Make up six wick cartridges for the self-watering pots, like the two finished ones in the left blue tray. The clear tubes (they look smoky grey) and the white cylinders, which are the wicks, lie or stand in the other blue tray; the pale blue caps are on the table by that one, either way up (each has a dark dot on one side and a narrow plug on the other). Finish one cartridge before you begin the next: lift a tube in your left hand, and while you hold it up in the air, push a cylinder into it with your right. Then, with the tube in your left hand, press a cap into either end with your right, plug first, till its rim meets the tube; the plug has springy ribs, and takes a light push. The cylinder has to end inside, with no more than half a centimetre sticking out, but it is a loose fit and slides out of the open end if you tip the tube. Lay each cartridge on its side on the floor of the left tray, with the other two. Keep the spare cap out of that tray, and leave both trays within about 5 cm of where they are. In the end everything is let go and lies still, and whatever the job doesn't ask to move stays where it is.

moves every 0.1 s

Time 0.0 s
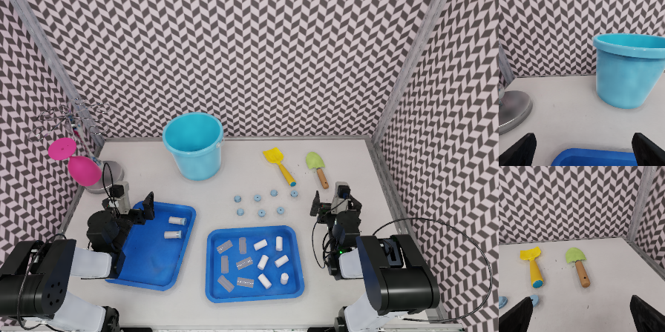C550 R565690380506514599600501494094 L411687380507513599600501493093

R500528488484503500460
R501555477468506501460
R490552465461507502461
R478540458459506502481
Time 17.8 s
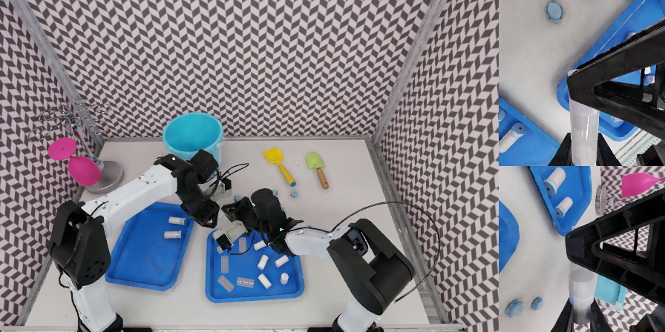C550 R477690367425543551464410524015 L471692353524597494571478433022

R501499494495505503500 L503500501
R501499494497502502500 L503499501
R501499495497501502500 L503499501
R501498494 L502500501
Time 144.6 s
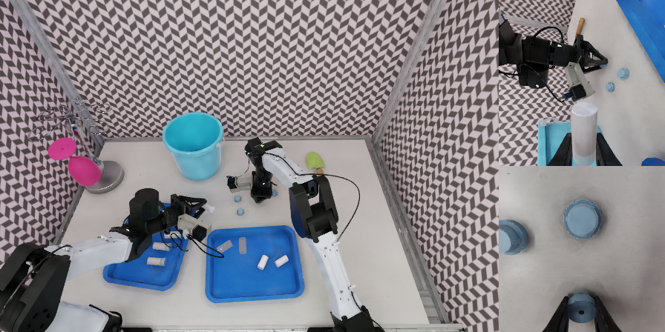C550 R506722394488599495501505600024 L466685368573534559484593466022

R486472507504504510506 L511473494496502504500
R477458515509508518500 L508480495497502504500
R471445510512513527500 L504491495497501503500
R469439503513516535500 L503494496
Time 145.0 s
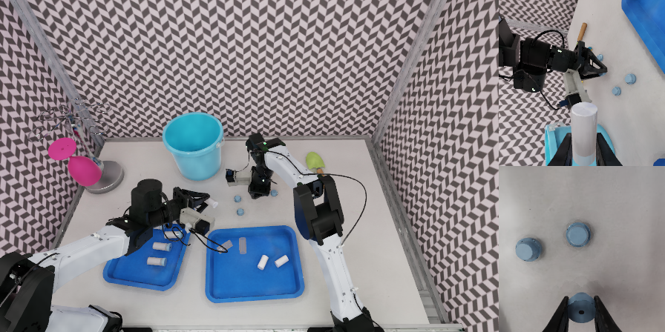C550 R502713393475597501508501600024 L468680367573538557481591463022

R470441493512520540500 L502494496
R470444492513522544500 L502492498
R469445493514524547500 L502489499503501500500
R469441497516525550500 L503488499503502499500
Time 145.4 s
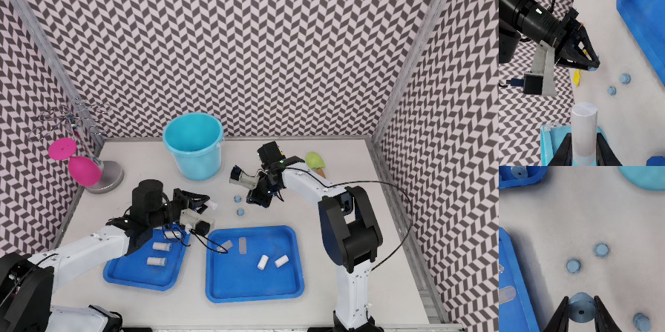C550 R498703382449585513528501596024 L468681367572540556480590461022

R470436497518526552500 L503489499503502499500
R471431494519526553500 L502492499
R472428490520525553500 L502497499
R475423490521525553500 L501500498
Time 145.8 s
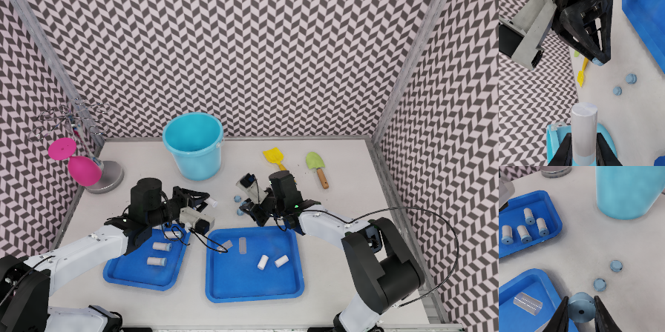C550 R491693370425553540553511584024 L469678367573538557481591464022

R480425489520526552500
R485428486519527551500
R483439485515523545500
R482448485512519540500
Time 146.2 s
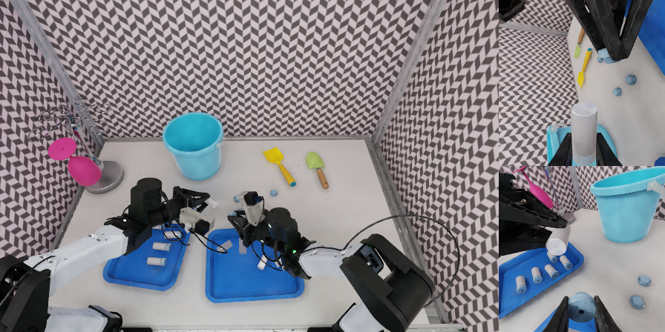C550 R483685358420521557560525576024 L469678367573538556481591464022

R483458497510515531500
R485473505507512523500
R491477514506510516500
R494477516506508512500
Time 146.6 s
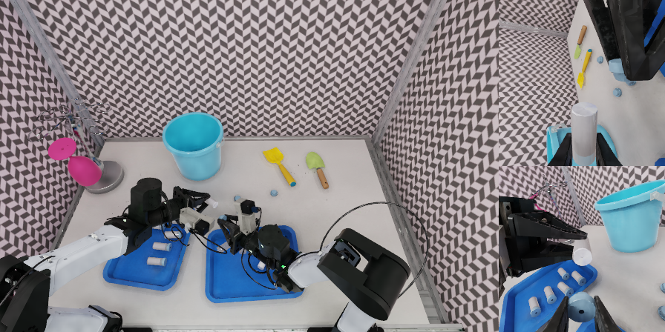C550 R477683355422508563561533572024 L469678367574538556481591464022

R497474515507507510500
R498474513507505509500
R498480510506504507500
R498482509505503507500
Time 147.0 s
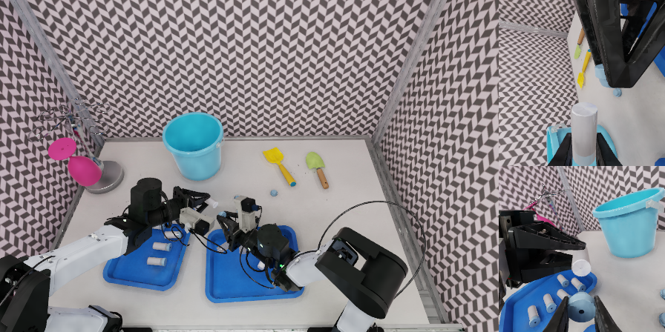C550 R477681357424505565562534571024 L469678367574538556481591464022

R498483509505503506500
R498483509505503506500
R499485508505503505500
R500488505504502504500
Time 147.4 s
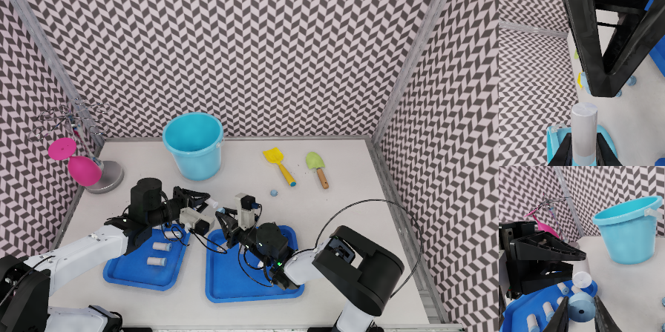C550 R476678358425500566562534571024 L469678367574538556481591464022

R501493503502501503500
R501497501
hold
hold
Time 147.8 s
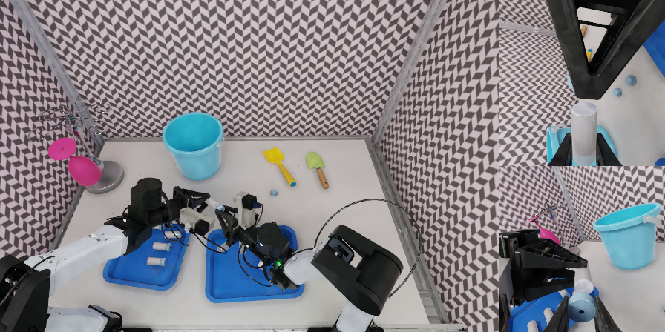C550 R476676359425497567562534571024 L469678367574538556481591464022

R500502501
R500502500
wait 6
L502500498504503502500
L504499496507506504500
L505499494506507504500
